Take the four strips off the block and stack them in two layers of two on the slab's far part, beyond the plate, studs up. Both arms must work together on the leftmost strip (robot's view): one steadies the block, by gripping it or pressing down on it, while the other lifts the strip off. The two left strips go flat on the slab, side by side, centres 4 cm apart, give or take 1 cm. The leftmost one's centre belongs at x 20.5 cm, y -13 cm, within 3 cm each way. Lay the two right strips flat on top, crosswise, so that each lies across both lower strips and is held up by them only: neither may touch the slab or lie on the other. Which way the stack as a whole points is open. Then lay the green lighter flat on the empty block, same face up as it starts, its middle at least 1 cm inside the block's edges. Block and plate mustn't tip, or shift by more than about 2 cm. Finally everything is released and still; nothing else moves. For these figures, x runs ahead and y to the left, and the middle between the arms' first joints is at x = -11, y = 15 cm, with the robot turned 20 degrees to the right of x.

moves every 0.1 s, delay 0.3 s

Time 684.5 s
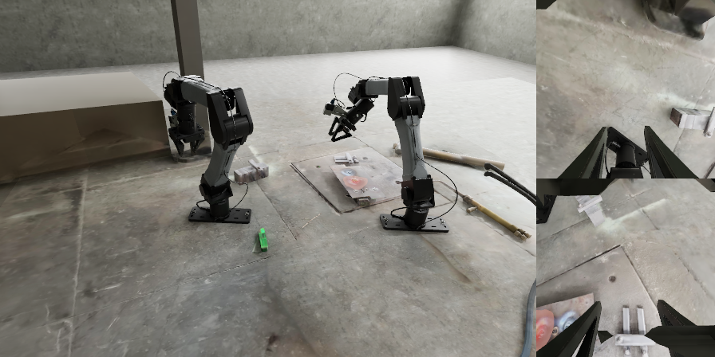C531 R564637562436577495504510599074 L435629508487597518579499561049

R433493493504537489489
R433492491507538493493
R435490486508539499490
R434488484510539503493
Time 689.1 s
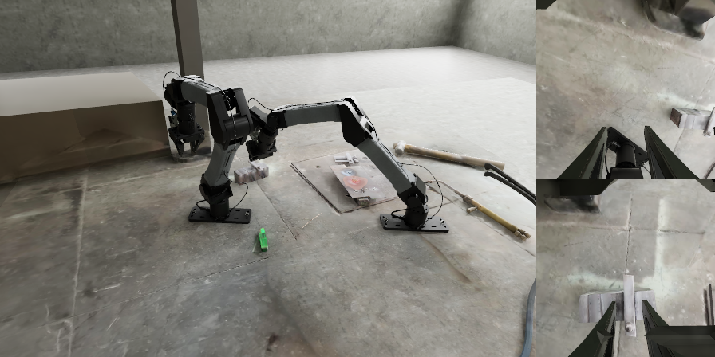C531 R491647532471582549587502549036 L435629508487597518579499561049

R500513497499497497500
R501517496498498496500
R501519496498498495500
R501521496498498495500
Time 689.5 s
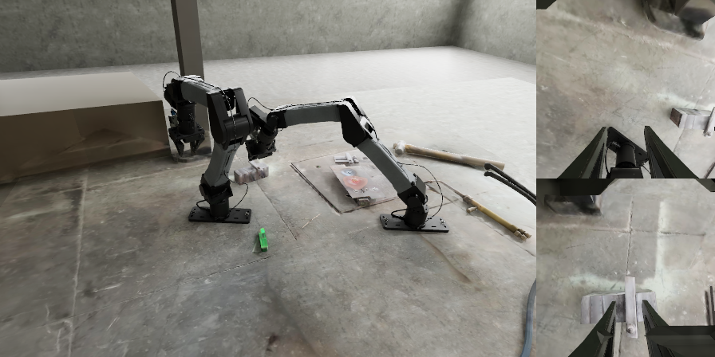C531 R491647533470581550587502549036 L435629508487597518579499561049

R502519496498498495500
R502513497498498496500
R502510497499498497500
R501508497499498497500
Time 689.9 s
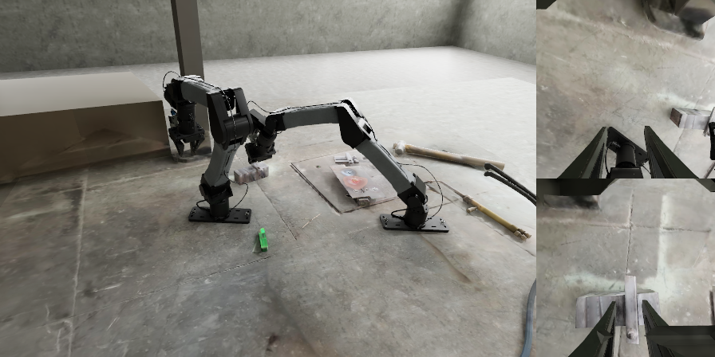C531 R491651533471582549587501549036 L435629508487597518579499561049

R502508497499498497500
R502508497499498497500
R502508497499498497500
R502508497499498497500
R502508497499498497500
R502508497499498497500
R501507498499498498500
R501505498
R501503499
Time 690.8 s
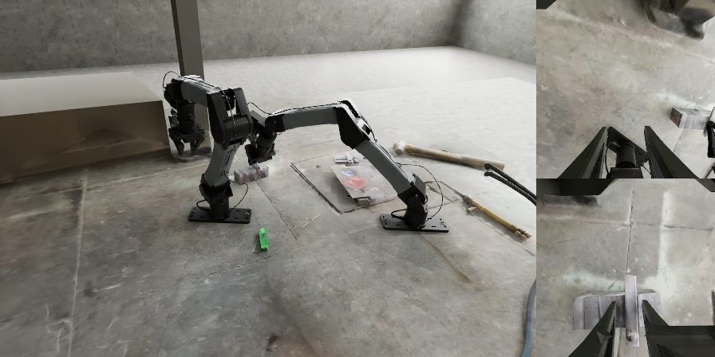C531 R491652532472583548587500550036 L435629508487597518579499561049

R501503498
R501503499
R501503499
R501503499
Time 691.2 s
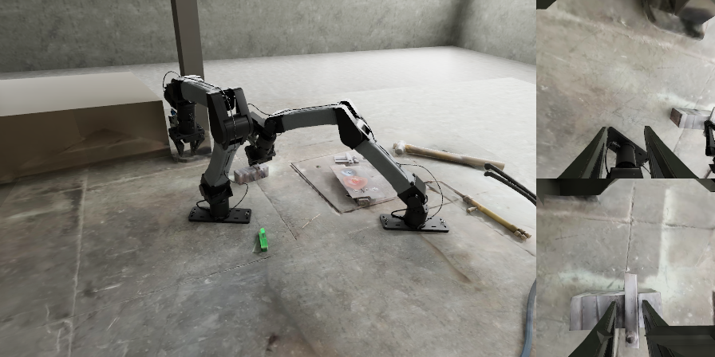C531 R491653532473583548586499551036 L435629508487597518579499561049

R501503499
R501503499
R501503499
R501503499
R501503499
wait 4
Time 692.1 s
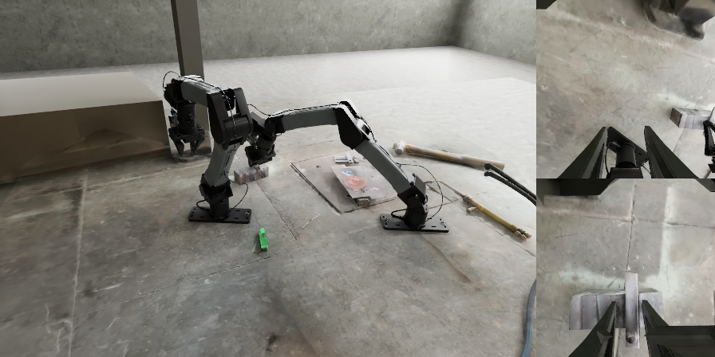C531 R491653532472584547586499551036 L435629508487597518579499561049

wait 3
R501501500500500499494
R501503500500500499494
R501503500500500499467
R501503500500500499469
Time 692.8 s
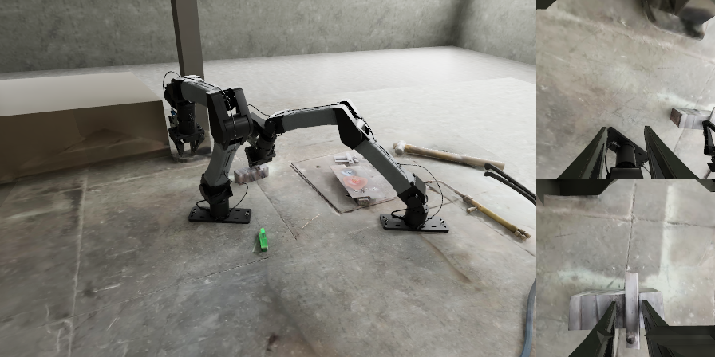C531 R491653532472584547586499551034 L435629508487597518579499561049

R501503500500500499484
R501502500500500499484
R501502500500500499484
R501502500
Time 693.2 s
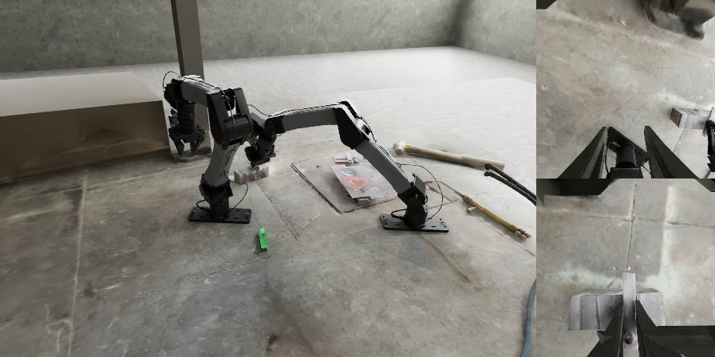C531 R491653532472584547586500551016 L435629508487597518579499561049

R501502500
R501494500500500501490
R500485501501500502490
R500460501503500507490 L515501507499512500500
R500435502505500511490 L530502514499523500500
R518433518505504511490 L541503519498532500500
R535434534506508511490 L545505518497536500500
R550449546505511509490 L547507513497537500500
R561466556503513505490 L548508509496537500500
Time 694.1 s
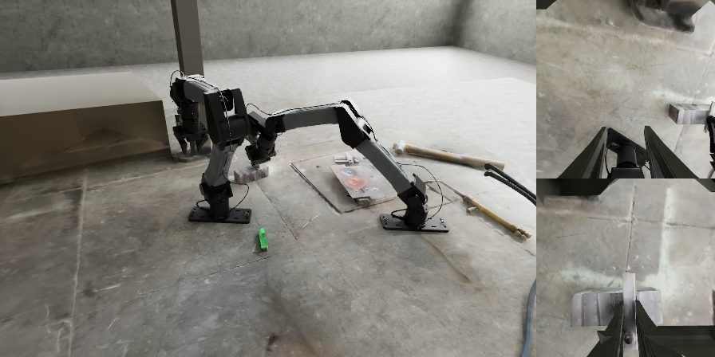C531 R491650531471583548586500551016 L439629511488597519586500550049

R566477553502513503490 L549509504496537500500
R564478546502511503490 L549509502496537500500
R564474538503511504490 L549510497495537500500
R565470536504511504490 L549510494495538501500
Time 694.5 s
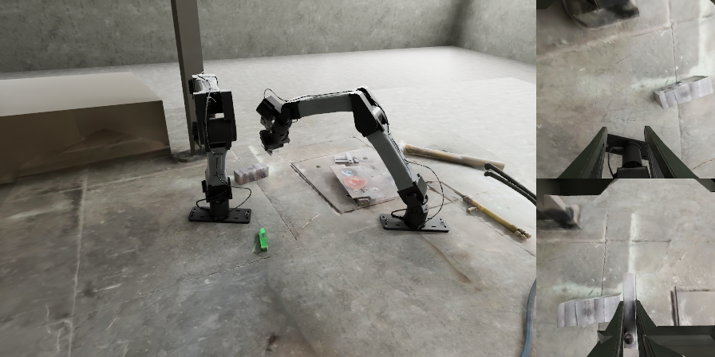C531 R507642545473581553591503541016 L454629517495597522599502513049

R568470532504511504490 L549511489495538501500
R569472530504511504490 L548511484495538501500
R571475524504511503490 L546510481495537501500
R572476520504511503490 L545510479495537501500
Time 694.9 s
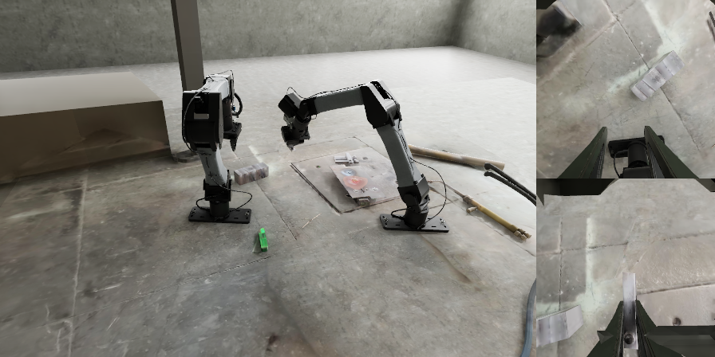C531 R529643557482582555596502529016 L470630517502598521596504473049

R572476515504511503490 L542511474495537502500
R572476512504512503490 L540511470495538502500
R567481508504511503490 L537510467496538502500
R561486506504510502490 L536510465496538502500
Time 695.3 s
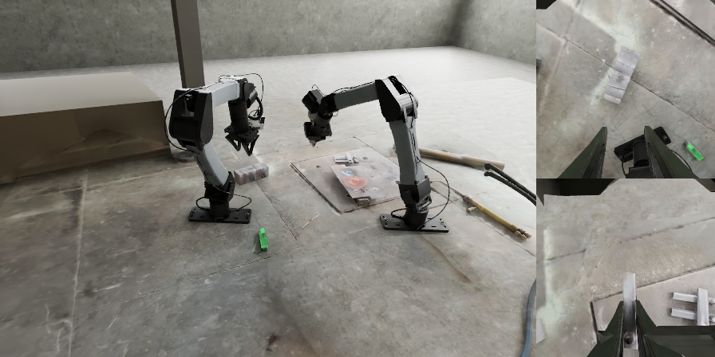C531 R553643564490582556599501515016 L485631513508598517578504437049

R544500504504507502490 L532510462496538503500
R528510503504504502490 L529510460496538503500
R514515501503501502490 L525511457496537503500
R507514501503500502490 L522511456496537504500
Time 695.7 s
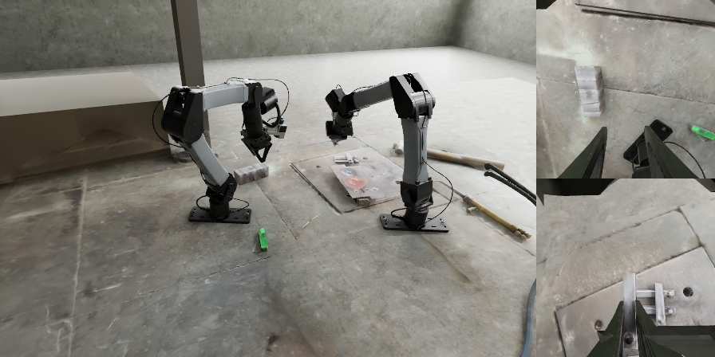C531 R575644567498582557600501502016 L498632504513598512546505411049

R504510503503501502490 L518510454497538504500
R505509502 L515510453497538504500
R505506502 L510510452497538504500
R505502503 L506510451497537504500
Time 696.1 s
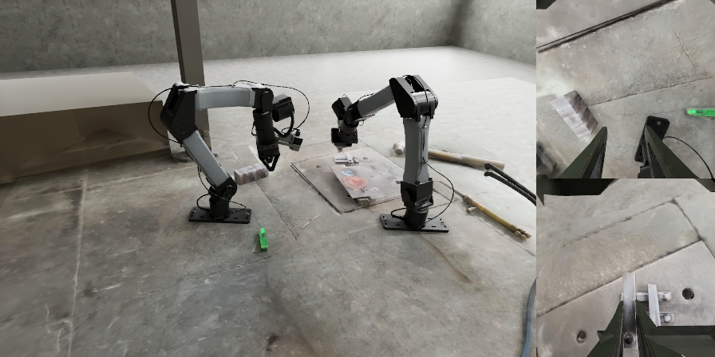C531 R579651567498580559600502501016 L508633491514599506507505400049

R504498504 L502510451498537504500
R504496504 L499510451498538505500
R504496504 L494510452498538505500
R504496504 L490510453499538505500
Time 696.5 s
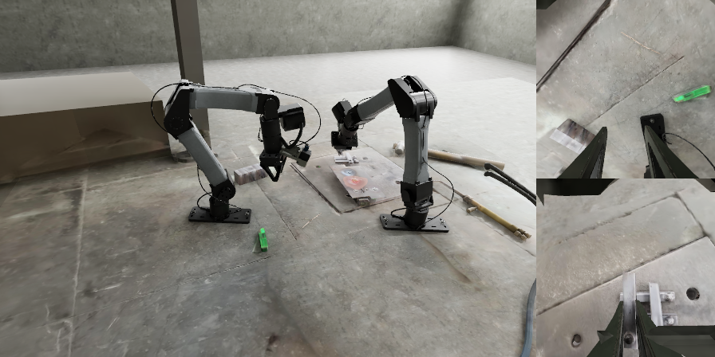C531 R579654566498581559600502501016 L512634477513599500467505406049

R504496504 L486510453499538505500
R504496504 L484510454499537505500
R503497504 L479510457499537505500
R502497503 L475510459500537505500
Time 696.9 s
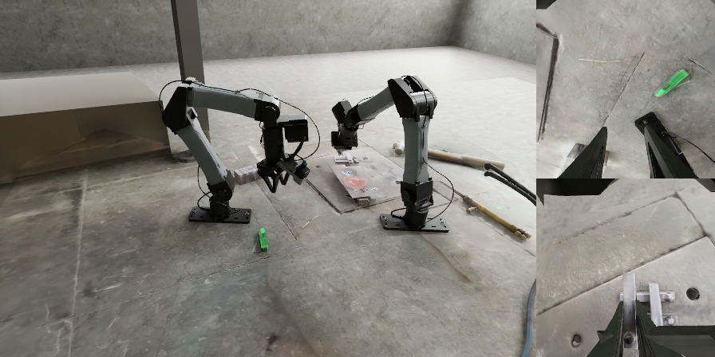C531 R579654566498581559600502501016 L512636462511599496432504427049

R501497502 L473510461500537505500
R500497502 L472511463500536505500
R500497502 L476524472500528505500
R500497502 L481536480500521504500
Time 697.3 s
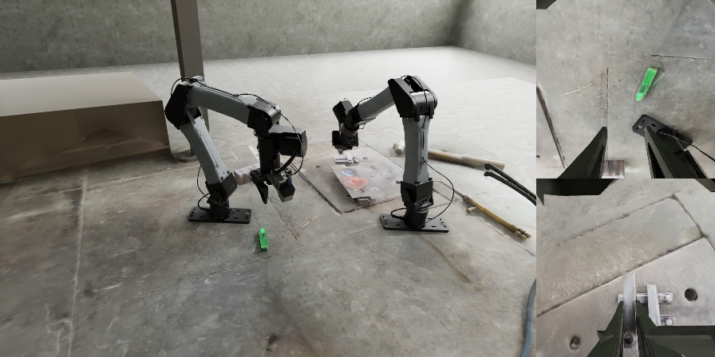C531 R580653567498580560600503500016 L507637448506600493409503460049

R500497502 L486540491501512504500
R500497502 L488538497501507505500
R500497502 L491530499501504504500
R499497501 L491524499501504504500
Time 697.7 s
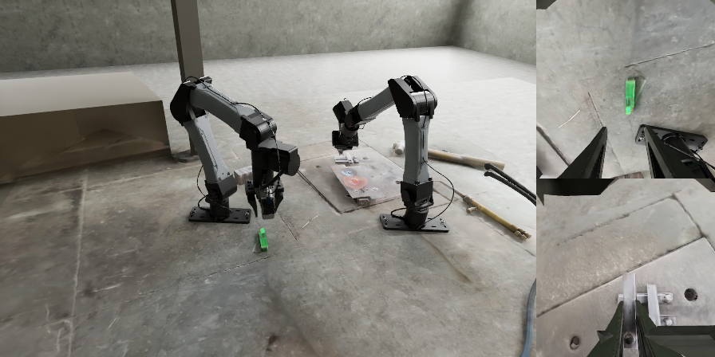C531 R580653567498580560600503500016 L502644439504600492401503486049

R499497501 L491516499500504504500
R499497501 L492510499500503504500
R499497501 L492507499500503503500
R499497501 L493506498500503503500
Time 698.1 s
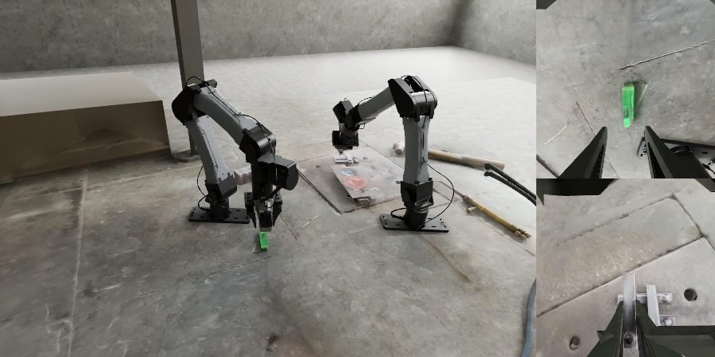C531 R580653567498580560600503500016 L502652438503600492401502488049

R499497501 L493506499500503503500
R499497501 L493506499500503503500
R499497501 L493506498500503503500
R499498501 L493506498500503503500
R499498501 L493506499500503503500
R499498501 L493506499500503503500
R499498501 L493506499500503503500
R499498501 L493506499500503503500
R499498501 L493506499500503503500
R499498501 L494504498500503503500
R499498501 L496502498
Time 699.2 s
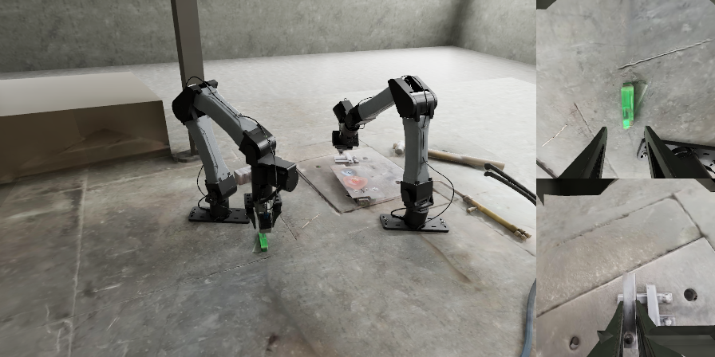C531 R580653567498580560600503500016 L502653439502600492401502489049

R499498501 L497501498
R499498501 L498500499
R499498501
R500498501
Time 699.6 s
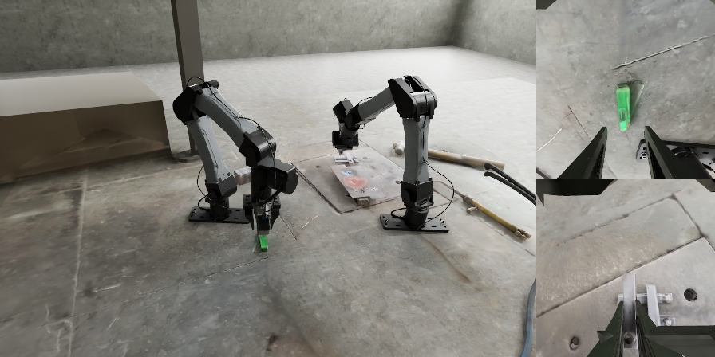C531 R580653567498580560600503500016 L500654438500600493400499491049

R500498501
R500498501
R500498501
R500498501
R500498501
R499498501
R500501499499499500490
R500504497497498499490
R499505494496498498490
R500505493496498498490
R500504494497498498490
R499503496498498498490
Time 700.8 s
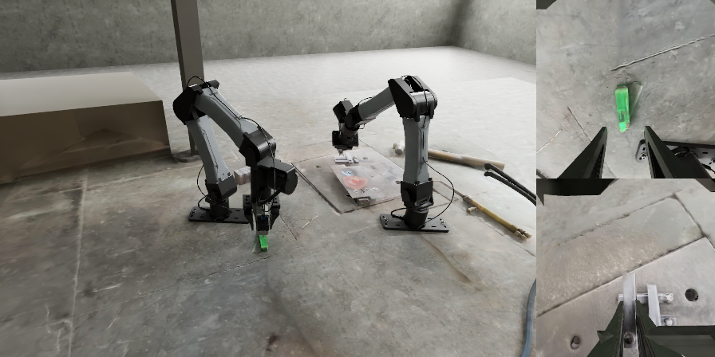C531 R580654567497581559600503500016 L500654438500600492400499492049

R499507496497499498490
R500510495496499498490
R500514495496499497490
R500517495495498497490
R501520495494498496490
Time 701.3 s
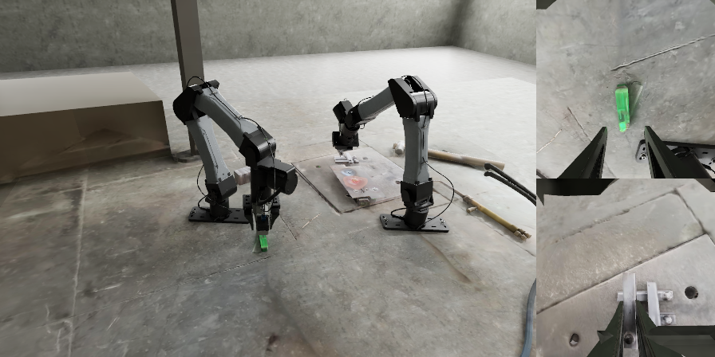C531 R580654566498582558600503500016 L500654438500600492400499492049

R501522494494499496490
R501521494494499496490
R501521494494499496490
R501517495495499497490
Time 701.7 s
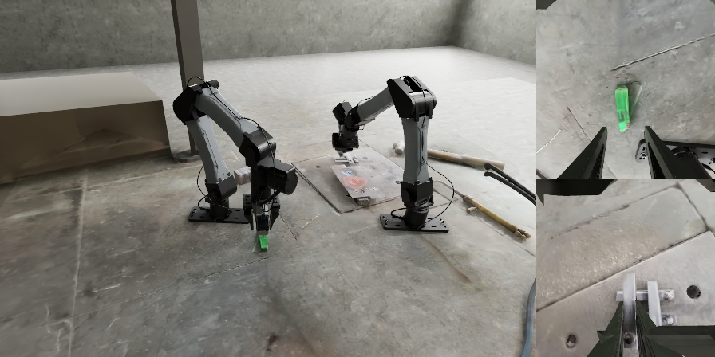C531 R580656566498583556600502500016 L500654438500600492400499492049

R501514495496499497490
R501510496497498497514
R500510496497498497514
R500510496497499498511
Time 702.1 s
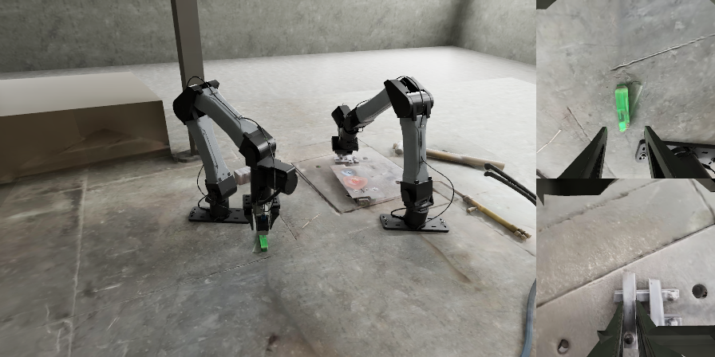C531 R580660565499584554600501500016 L500654438500600492400499492049

R500510496497499498500
R501510496497499498500
R500510496497498497500
R500510496497498497500
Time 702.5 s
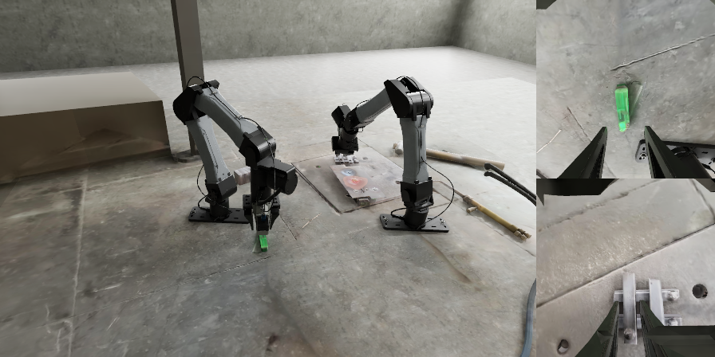C531 R580660565499584554600501500029 L500654438500600492400499492049

R500510496497499498500
R500510496497499498500
R500510496497499498500
R500510496497498497500
R500510496497498497500
R501509496497499498500
R501508496497499498500
R501508496497499498500
R501508496497499498500
R501507496497499498500
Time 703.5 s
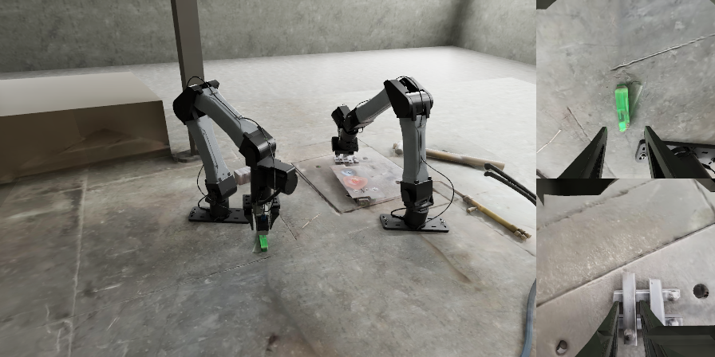C531 R580660565500584554600500500029 L500654438500600492400499492049

R500507496497499498500
R500506498
R500505499
R500504499
R500504498
R500504498
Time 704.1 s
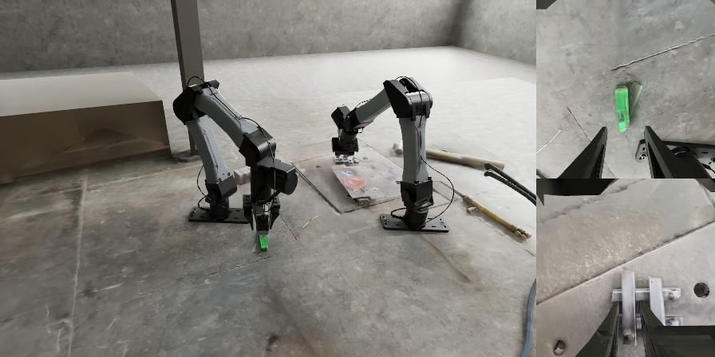C531 R581661564500585552600500500029 L500654438500600492400499492049

R500504498
R500504498
R500504498
R500504498
R501504498
R501504499
R500503499
R500502499
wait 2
R499476503505499502500 L502508499
R497450506511499504500 L505516498500499500500
R502431503511499505500 L505519497
R506417500510499504500 L504517498
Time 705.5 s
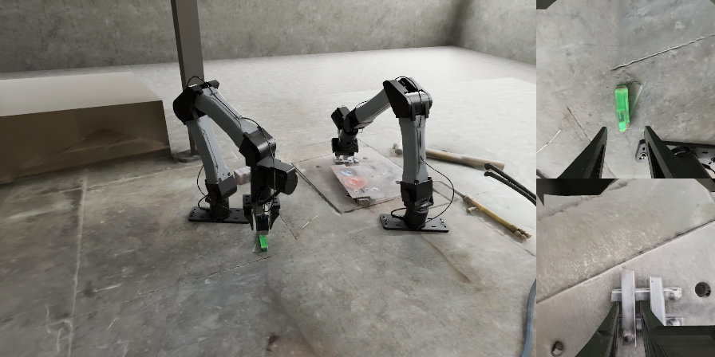C531 R581662564500586552600499500029 L500654438499600492400499492049

R515428493508499503500 L503513499
R524445488506500503500 L503512499
R529463485504500502500 L502511500
R526473483 L502510500
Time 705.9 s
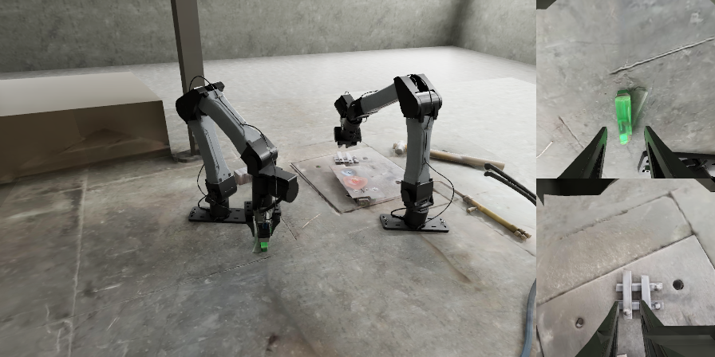C531 R582645563498583556600501502029 L501660438499600493400498492049

R520484483 L502506500
R516492483 L503503499
R511498487 L504501499
R507501489 L504501499
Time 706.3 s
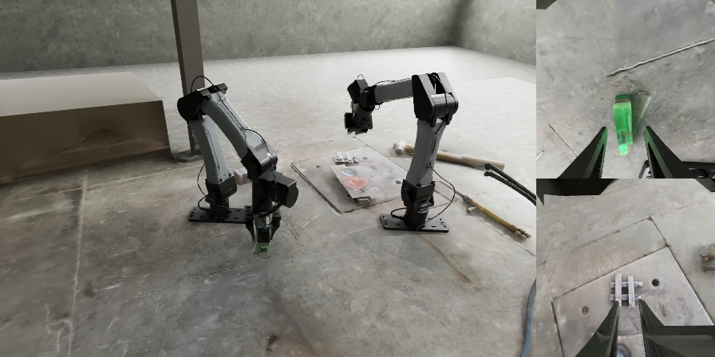C531 R589632561497580560600504500029 L500664438499600493400498492049

R505502490 L504500499
R505502491 L503500499
R505502491 L503500499
R505501491 L504500499
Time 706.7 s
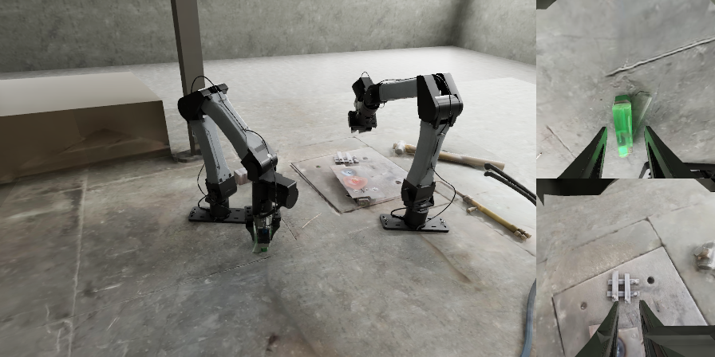C531 R591630559496580560600504501029 L500664438498600493400498492049

R505501491 L504500499
R505501492 L504500499
R505501492 L503500499
R505501492 L503500499
R505501492 L503500499
R505501492 L503500499
R504500494 L503500499
R503500496 L503500499
R502501498 L503500499
L502500499
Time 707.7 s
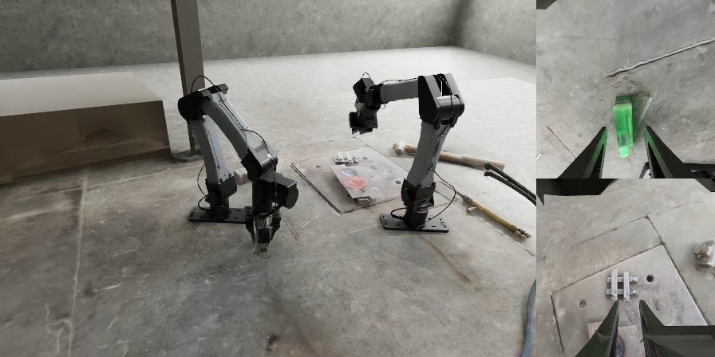C531 R592630558496580560600503502029 L500664438499600493400498492049

hold
hold
hold
hold
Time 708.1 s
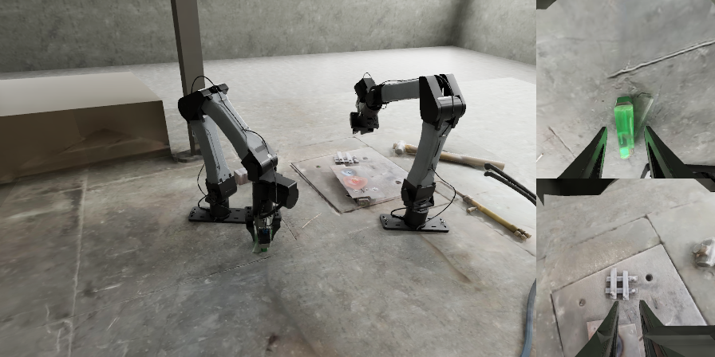C531 R593630557496580560600504502029 L501664437499600493400499492049

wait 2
L501500500500499500495
L500500500500499500495
L500500500500499500490
L500499500500499500490
L500499500500499500490
L500499500500500500490
L501500500500499500490
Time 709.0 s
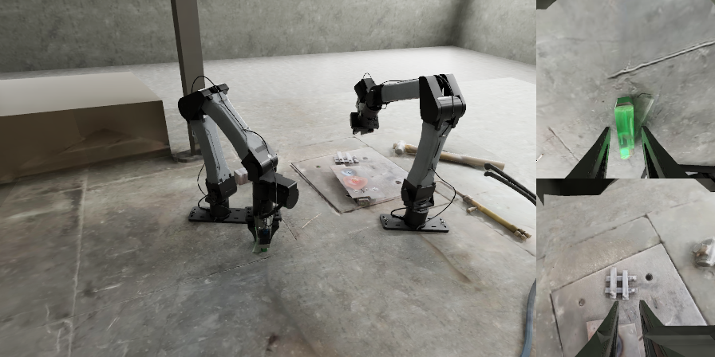C531 R593631557496580559600503502029 L501664437499600493400498492039

L501500500500499500490
L500499500500499500490
L500499500499500499490
L501499500499500499491
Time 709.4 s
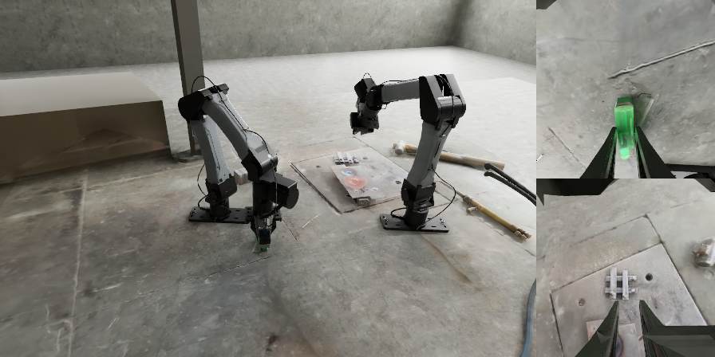C531 R593631557496580559600503502029 L501664437499600493400498492023

L500499500499500499495
L500499500500499499495
L500472500500499500495
L500445500500499500505
